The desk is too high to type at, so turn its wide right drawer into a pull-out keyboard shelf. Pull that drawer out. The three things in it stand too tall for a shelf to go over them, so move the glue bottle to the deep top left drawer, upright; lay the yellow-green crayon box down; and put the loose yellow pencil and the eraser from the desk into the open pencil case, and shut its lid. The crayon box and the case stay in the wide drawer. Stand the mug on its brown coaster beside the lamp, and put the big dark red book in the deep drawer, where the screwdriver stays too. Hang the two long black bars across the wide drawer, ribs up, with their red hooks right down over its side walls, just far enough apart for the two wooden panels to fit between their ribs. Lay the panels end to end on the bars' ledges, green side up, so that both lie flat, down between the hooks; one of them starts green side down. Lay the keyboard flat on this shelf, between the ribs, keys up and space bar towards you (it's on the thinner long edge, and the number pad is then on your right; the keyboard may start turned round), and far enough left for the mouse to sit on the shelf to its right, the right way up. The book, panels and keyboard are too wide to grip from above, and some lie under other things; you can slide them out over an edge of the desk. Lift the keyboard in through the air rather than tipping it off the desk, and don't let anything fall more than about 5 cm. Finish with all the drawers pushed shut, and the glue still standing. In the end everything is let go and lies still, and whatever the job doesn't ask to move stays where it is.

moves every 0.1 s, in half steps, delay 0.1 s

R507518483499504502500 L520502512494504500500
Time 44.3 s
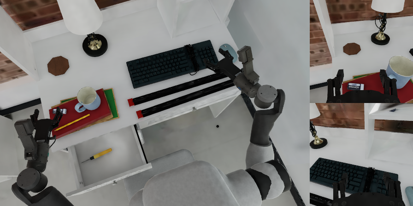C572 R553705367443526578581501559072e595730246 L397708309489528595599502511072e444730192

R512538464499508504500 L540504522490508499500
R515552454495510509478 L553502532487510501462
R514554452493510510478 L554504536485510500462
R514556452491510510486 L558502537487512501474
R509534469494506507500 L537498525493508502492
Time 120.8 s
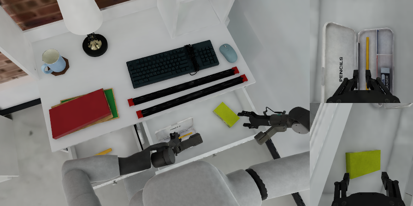C572 R602775317437575523445437555066e640655265 L528780296533583545537533413015e430709251

L502492507
L505492505
L503494505
L501496502
L501496502
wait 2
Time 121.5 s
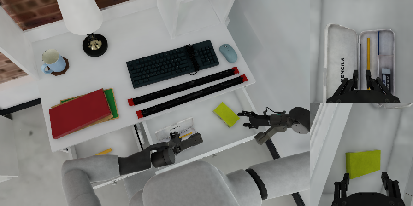C572 R602775317437575523445437555066e640655265 L528779296533583546537533413015e429707252

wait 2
L496480505502510501485
L493458509505522504485
L487450517509530507494
L484452518508536508500
L479460523508536508500
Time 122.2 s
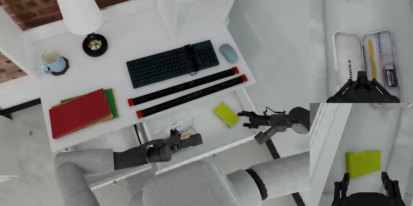C572 R602775317437575523445437555066e640655265 L528772298539582542521537409000e426698257

L476466526508536508500
L473476523508534508500
L472480525508534508500
L468488524507534510500
L467492528507534510500
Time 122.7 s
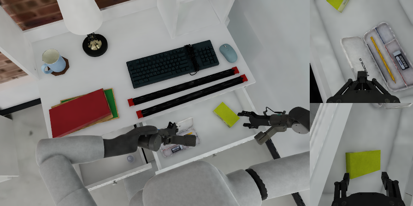C572 R602775317437575523445437555066e640655265 L524764302547582532487543411000e421676264

L465500528506534510500
L465504530507532510500
L463512529509532513500
L463520529509532513500
L473526522504518507500e503506503
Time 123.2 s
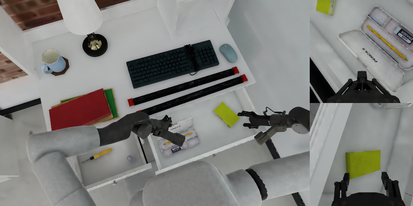C572 R602775317437575523445437555066e640655265 L515765309549584522453547425000e422666266

L487530511e502522501
L499536498
L501540498
L504530485
L508516471
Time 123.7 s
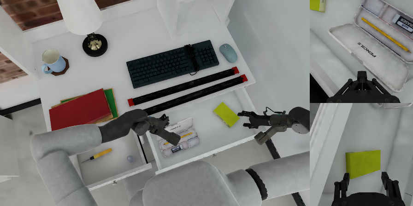C572 R602775317437575523445437555066e640655265 L514771311549585522451547426000e423668266

L513510460
L512512458
L512512458
L513510460
L513508460e494520492
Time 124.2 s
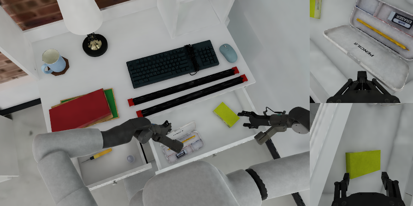C572 R602775317437575523445437555066e640655265 L517773303548585522451547426000e423670266

L513510462e494522492
L517514453
L521520446
L523532434
L500500500500500500500
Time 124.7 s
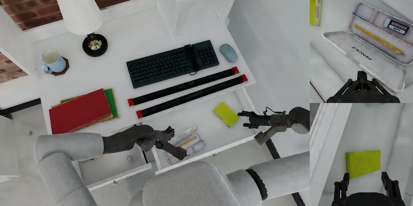C572 R602775317437575523445437555066e640655265 L521773298549584525452549427000e422673265

L500500500500500500500
L494506507
L499502502
hold
hold
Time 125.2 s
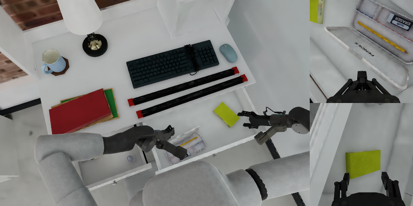C572 R602775317437575523445437555066e640655265 L520772299549583527453551428000e423672266

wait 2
L499502498501514502500
L498504493501528502500
L493506496503530503500
L492506498505530504500
L493506496505530505500
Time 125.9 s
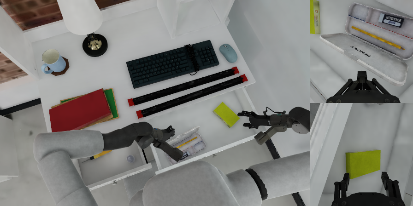C572 R602775317437575523445437555066e640655265 L520773298552583518440551439000e424670267

L493506496503530505500e503498503
L495506496503532503500e502504501
L497506497504530501500
L495508495503530503500
L495506495503530505500
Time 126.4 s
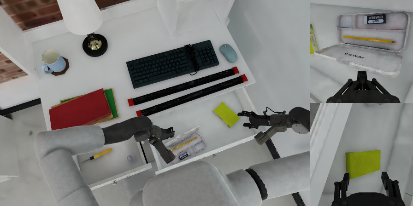C572 R602775317437575523445437555066e640655265 L519774296554584505424551461000e425668268

L501502490503518503500
L509498482e493512494
L514498473e490518491
L517500468
L519502464
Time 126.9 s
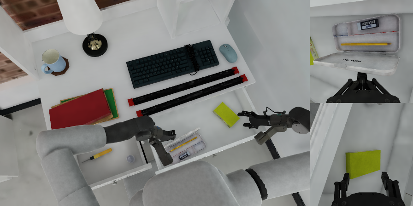C572 R602775317437575523445437555066e640655265 L521774291552585501419550470000e427669268

L520506460
L520516458
L521524456
L520530458e505540497
L520534460e505544495
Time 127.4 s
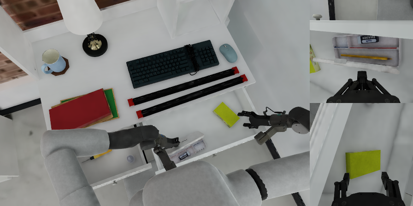C572 R602775317437575523445437555066e640655265 L526778283552585502419550471000e428674269

L518538466
L514542473
L508540479
L506534485e503538490
L505530489e499536487
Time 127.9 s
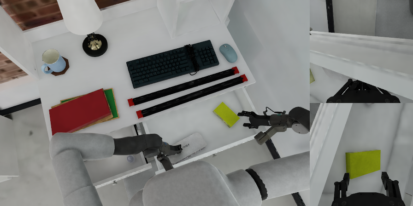C572 R602775317437575523445437555066e640655265 L528786278553585501419550471000e430681268

L505528489
L502516492
L499508496
L497492497
L496476501
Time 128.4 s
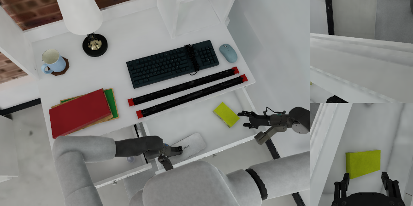C572 R602775317437575523445437555066e640655265 L529789277553585501419551470000e430684267

L494452507
L497438512
L496432513e475472493
L497432512e474474490
L500458508
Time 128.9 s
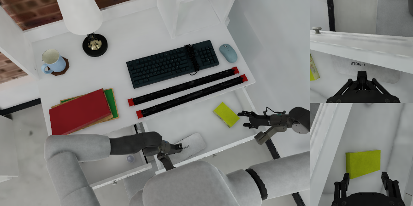C572 R602775317437575523445437555066e640655265 L528777279552585500419550470000e426679266

L501486502
hold
hold
L478486504497488497500
L456472510493476494500
L444466522491470493540
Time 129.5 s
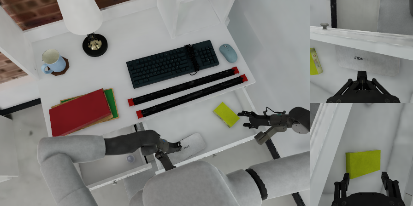C572 R602775317437575523445437555066e640655265 L524771280554584503423551462000e420676262

L442466523491468493540
L457474519495478496540
L458476517495476496540
L448472523491468495528
L462480518494478498514
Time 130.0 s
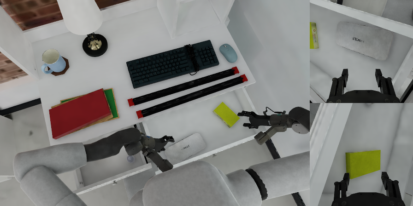C572 R602775317437575523445437555066e640655265 L512764285556582510436550442061e409673253

L461480520494478498500
L450474523490468497500e467500449
L461482520496478499500e475502462
L467482516494478498500
L452480522490468497500
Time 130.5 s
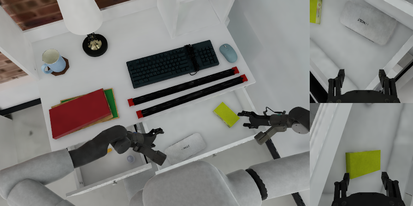C572 R602775317437575523445437555066e640655265 L501759290554583517453546425069e401671241

L439474533490462499500
L439474533490462499500
L441474533492462498500
L441478533492462498500
L443478532492462498500
